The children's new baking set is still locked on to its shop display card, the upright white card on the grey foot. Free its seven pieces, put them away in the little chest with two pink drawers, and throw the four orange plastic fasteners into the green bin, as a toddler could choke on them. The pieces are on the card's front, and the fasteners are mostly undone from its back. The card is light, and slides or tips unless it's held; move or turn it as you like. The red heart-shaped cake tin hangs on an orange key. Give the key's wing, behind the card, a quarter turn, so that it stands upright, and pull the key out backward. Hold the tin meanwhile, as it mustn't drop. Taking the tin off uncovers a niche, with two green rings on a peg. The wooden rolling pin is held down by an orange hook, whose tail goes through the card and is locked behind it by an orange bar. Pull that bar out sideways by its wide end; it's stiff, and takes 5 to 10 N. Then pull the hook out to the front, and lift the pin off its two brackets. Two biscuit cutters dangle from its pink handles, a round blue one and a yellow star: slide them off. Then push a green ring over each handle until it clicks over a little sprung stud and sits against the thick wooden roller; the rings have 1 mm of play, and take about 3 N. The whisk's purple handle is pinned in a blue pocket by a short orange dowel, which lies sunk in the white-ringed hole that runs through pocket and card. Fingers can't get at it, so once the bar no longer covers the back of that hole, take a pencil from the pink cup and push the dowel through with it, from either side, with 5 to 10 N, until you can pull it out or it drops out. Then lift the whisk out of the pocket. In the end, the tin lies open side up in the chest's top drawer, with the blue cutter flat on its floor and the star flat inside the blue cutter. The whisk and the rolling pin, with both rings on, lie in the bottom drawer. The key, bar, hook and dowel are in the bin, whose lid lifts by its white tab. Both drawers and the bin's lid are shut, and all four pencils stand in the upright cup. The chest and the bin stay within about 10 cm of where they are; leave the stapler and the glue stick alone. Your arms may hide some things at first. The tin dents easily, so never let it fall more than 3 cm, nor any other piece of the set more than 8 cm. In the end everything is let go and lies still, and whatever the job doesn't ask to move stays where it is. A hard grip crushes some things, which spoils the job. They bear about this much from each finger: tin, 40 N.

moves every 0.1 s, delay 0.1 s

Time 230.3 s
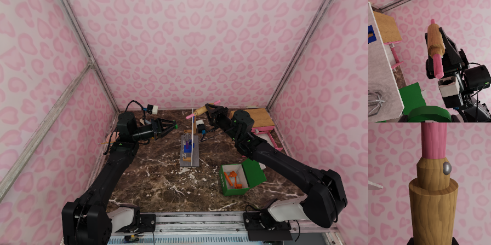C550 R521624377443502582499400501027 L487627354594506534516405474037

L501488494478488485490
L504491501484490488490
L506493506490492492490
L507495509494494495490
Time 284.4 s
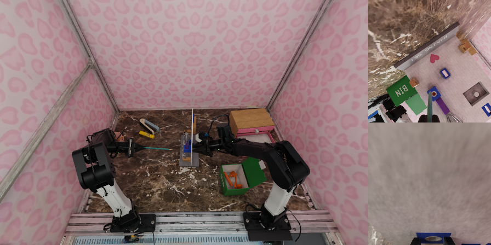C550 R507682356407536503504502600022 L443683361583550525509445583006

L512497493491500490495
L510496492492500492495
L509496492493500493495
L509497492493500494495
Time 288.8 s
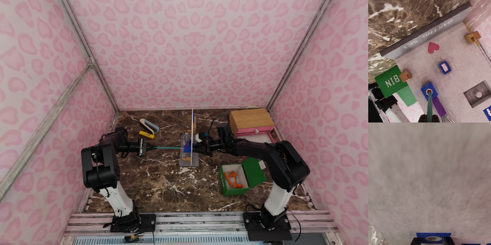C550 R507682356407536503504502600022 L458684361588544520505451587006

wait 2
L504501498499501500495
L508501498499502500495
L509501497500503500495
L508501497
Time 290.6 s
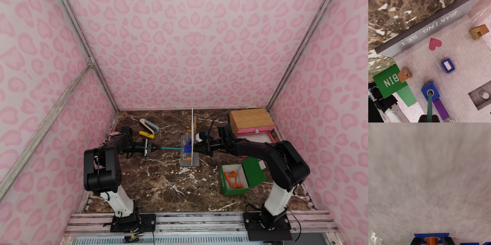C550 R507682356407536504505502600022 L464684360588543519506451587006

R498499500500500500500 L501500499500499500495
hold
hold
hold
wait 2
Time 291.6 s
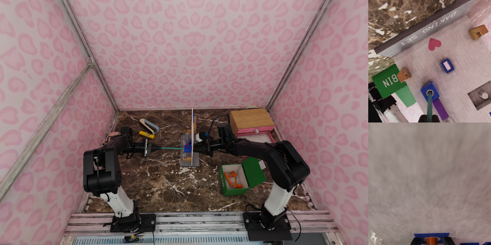C550 R507682356407536504505502600022 L464684360588543520504451587006

R499500500
hold
R500500500500500500478
R500500500500500500478
R500500500500500500492
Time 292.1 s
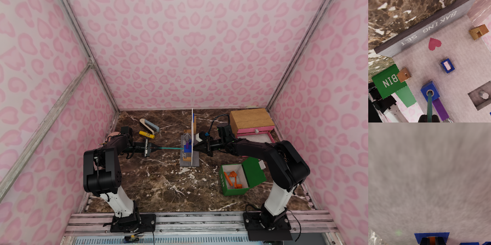C550 R507682357407536504505502600008 L465684360588543520505451587006

R500500500500500500493
R500500500500500500493
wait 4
L488501500
L476501500
L466500500
R502500502 L460502501
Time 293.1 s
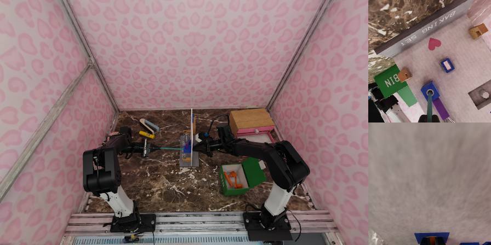C550 R507682356407536503504502600008 L462683360588543519505450587006

R502500503 L461501497500499505495
R502500503 L465501492500499511495
R502500502 L467500489500498519495
L465498490502498525495
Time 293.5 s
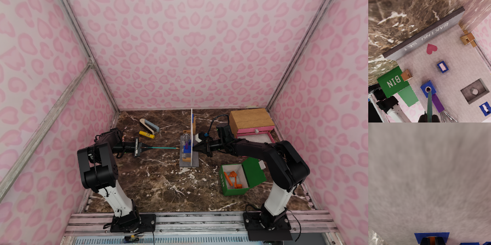C550 R507682356407536503504502600007 L451683360586546522505450586006

L461494493503497530495
L459494496502497531495
L457495497500496532495
L456495497499496532495
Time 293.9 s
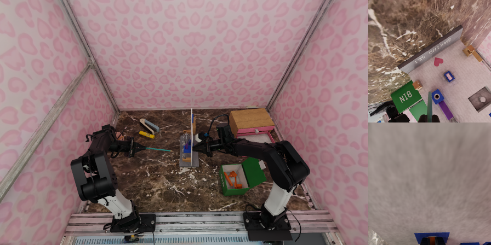C550 R507682356407536503504502600007 L443679358572564527516447583006

L454493496498495532495
L452490497498494533495
L451487498498494533495
L450484498498494533495
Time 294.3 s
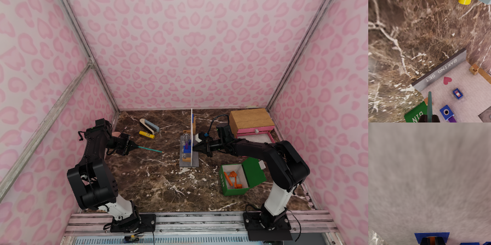C550 R507682356407536503504502600007 L434675358552580530528451583006

L449481499498493533495
L449479499498493533495
L448476500498492533495
L447474501498491534495
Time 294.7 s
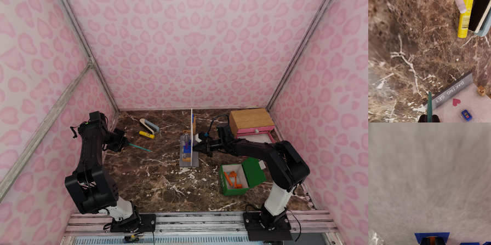C550 R507682356407536503504502600007 L424668359527590533536459583006

L448471504498490534495
L448469506499490533495
L447468510499488533495
L445470512499486532495
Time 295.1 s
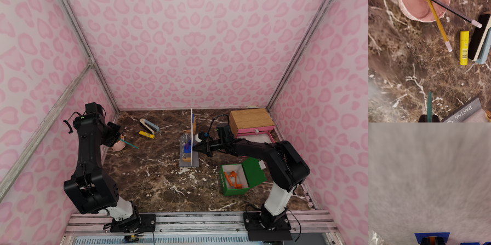C550 R507682356407536503504502600007 L413658361500593536542468585006

L445474518499483531495
L445476521500481530495
L454487519500484524495
L463496515501487519495
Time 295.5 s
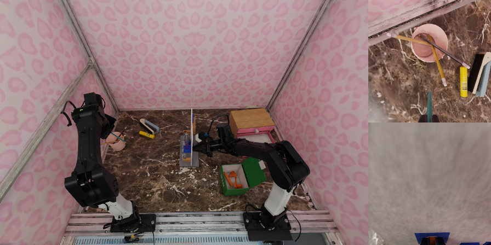C550 R507682356407536503504502600007 L403650366474590536540476588006

L470502511501489515495
L474504511501491512495
L476507511500492511495
L477508511500493510495
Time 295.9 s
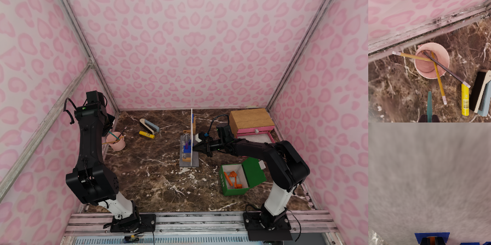C550 R507682356407536503504502600007 L399650368464586536537478590006

L478510511500493509495
L480508510500493508495
L481506508500494508495
L482504507500495508495
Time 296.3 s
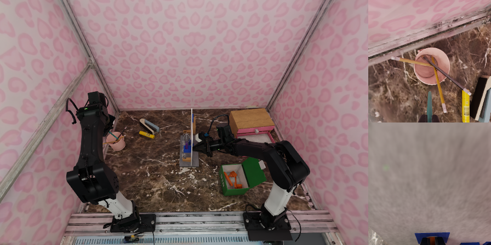C550 R507682356407536503504502600007 L398651370462585535535478591006

L482503505500495507495
L483502505499495507495
L483501504499495507495
L485501503499495506495
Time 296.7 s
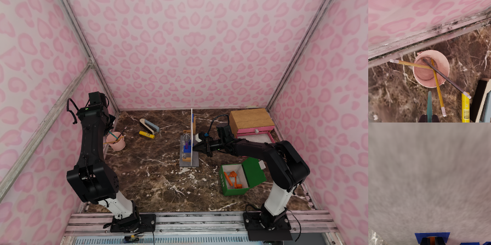C550 R507682356407536503504502600007 L397652371460585535535479591006

L488499502500496504495
L492497501501498503495
L496496500
L498497500
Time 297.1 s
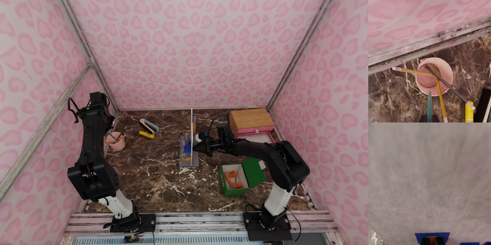C550 R507682356407536503504502600007 L394653372455583533533481592006

L499498499
hold
hold
hold
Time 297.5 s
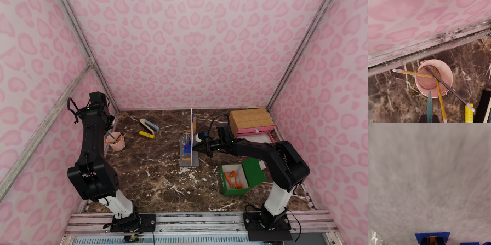C550 R507682356407536503504502600007 L394653372455583533533481593006

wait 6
L503509506497500499495
L504519511495500499495
L504532513494500499495
L504544511494500499495
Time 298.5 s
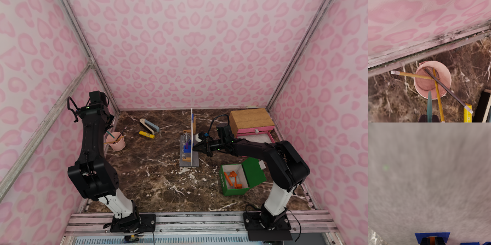C550 R507682356407536503504502600007 L393654373455583533533482593006

L504535507496500500495
L503533506
L501529508
L501531507
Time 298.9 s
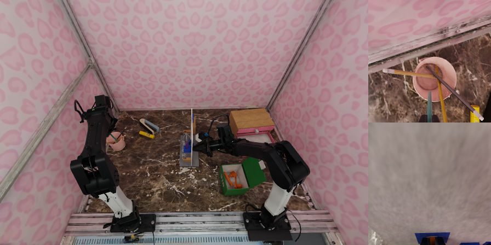C550 R507682356407536503504502600007 L394662375456585530533484593006

L502525505
L502522505
L502521505
L502523503
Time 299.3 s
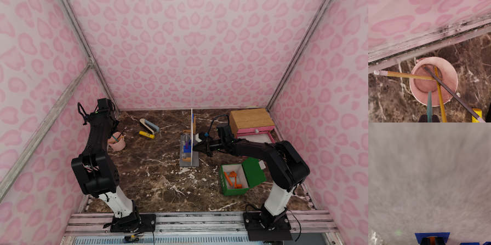C550 R507682356407536503504502600007 L394667376456584531533483593006

L502523503
L502523502
L502523502
L503523501
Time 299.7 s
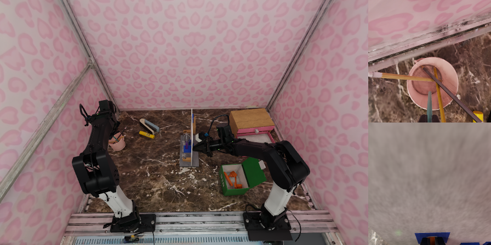C550 R507682356407536503504502600007 L394670377456584531533483593006

L503521501
L503517500
L502515500
L502514499
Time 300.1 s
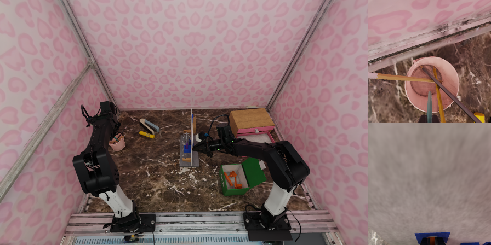C550 R507682356407536503504502600007 L394672378456584532533483593006

L503514498497499500495
L503514498497499500495
L502513498497499500495
L501508499
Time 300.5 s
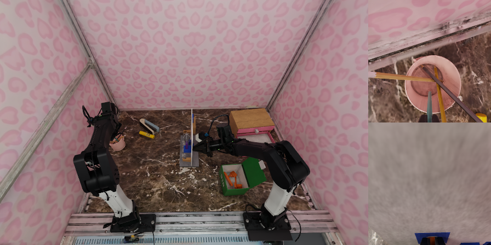C550 R507682356407536503504502600007 L395674377456584530533484593006

L500502499
hold
hold
hold
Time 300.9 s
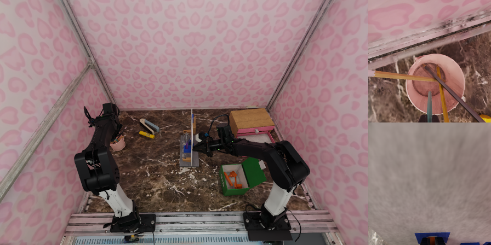C550 R507682356407536503504502600007 L395676377455585529532485594006

L500499500500501500529
L500499500500501500529
L500499500500501500521
hold
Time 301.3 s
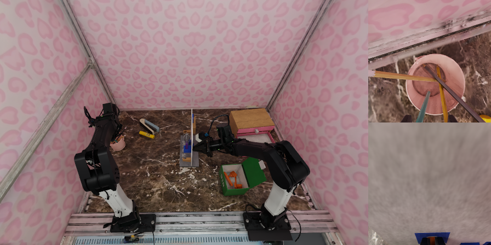C550 R507682356407536503504502600007 L395676377455585529532485594033

hold
hold
L511480493
L522460485
L526451483502505499500
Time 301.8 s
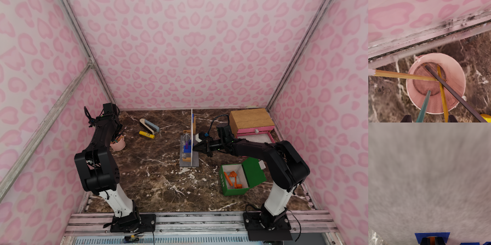C550 R507682356407536503504502600007 L396676377456585528533487593034

L523445485505509498500
L515459486506514496500
L514474490505520493500
L515486494505525492500
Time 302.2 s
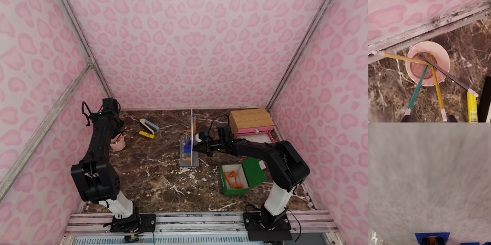C550 R507682356407536503504502600007 L403662373459584537542481589034

L517491496505528492500
L521491500507530494500
L522488503509531495500
L524488504511531495500
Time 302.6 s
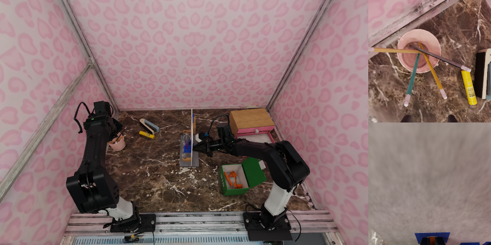C550 R507682356407536503504502600007 L406660370475585546560476577034

L523487504511531496500
L525488504512531497500
L526488504513531497500
L527488504514531497500
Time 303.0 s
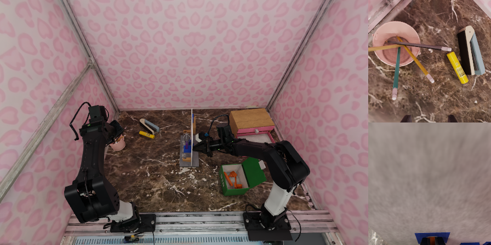C550 R507682356407536503504502600007 L412660369492583556577470557034

L527487504515531498500
L529487504515531498500
L530487504516531498500
L531487503517531498500
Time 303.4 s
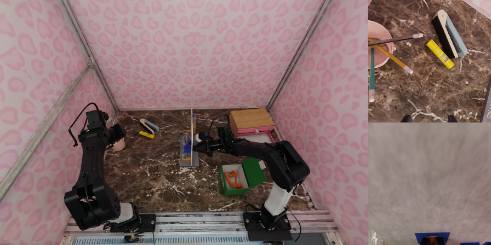C550 R507682356407536503504502600007 L418661368509578562588464532034

L531487502517530498500
L532486501518530498500
L532485502519530498500
L532486501519530498500
